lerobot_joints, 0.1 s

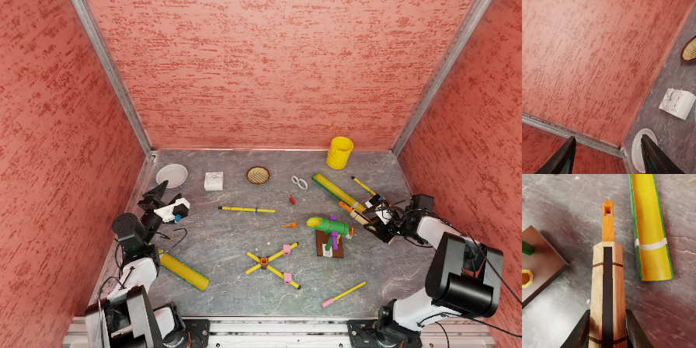R joints -23 90 46 -26 -38 -55, 326 -332 63, 49 44 -75, 65 -76 -3, 28. L joints 23 67 21 50 41 60, 347 330 235, 95 -32 3, -13 -45 -89, 60. Camera -116 61 883, 63 -1 -77, 0 -100 1
{"right_j1.pos": -22.7, "right_j2.pos": 89.7, "right_j3.pos": 46.5, "right_j4.pos": -26.1, "right_j5.pos": -37.6, "right_j6.pos": -55.2, "right_grip.pos": 29, "left_j1.pos": 23.0, "left_j2.pos": 67.2, "left_j3.pos": 20.7, "left_j4.pos": 49.7, "left_j5.pos": 41.4, "left_j6.pos": 59.9, "left_grip.pos": 64}

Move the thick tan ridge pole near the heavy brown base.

{"right_j1.pos": -29.5, "right_j2.pos": 82.7, "right_j3.pos": 37.3, "right_j4.pos": -23.6, "right_j5.pos": -41.4, "right_j6.pos": -59.3, "right_grip.pos": 0, "left_j1.pos": 23.0, "left_j2.pos": 67.2, "left_j3.pos": 20.7, "left_j4.pos": 49.7, "left_j5.pos": 41.4, "left_j6.pos": 59.9, "left_grip.pos": 65}
